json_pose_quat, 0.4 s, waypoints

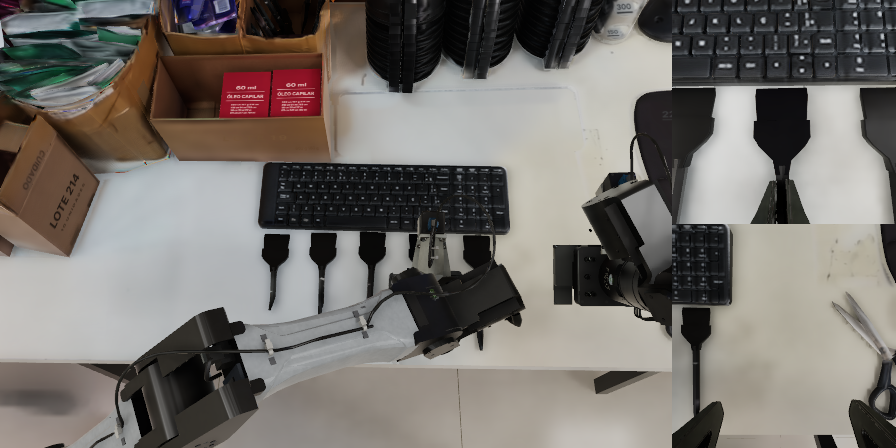R 265 -270 115, 39 -1 -92, 0 -100 1, 91. L 284 -65 17, 57 0 -82, -4 -100 -2, 8. Camera 14 3 864, 39 6 -92, 1 -100 -6
{"right": {"position": [0.265, -0.270, 0.115], "rotation": [0.004, 0.980, 0.000, 0.198], "gripper": 0.091}, "left": {"position": [0.284, -0.065, 0.017], "rotation": [0.004, -0.955, 0.020, -0.297], "gripper": 0.008}}

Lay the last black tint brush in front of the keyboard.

{"right": {"rotation": [0.005, 0.980, 0.000, 0.198], "gripper": 0.092}, "left": {"gripper": 0.036}}
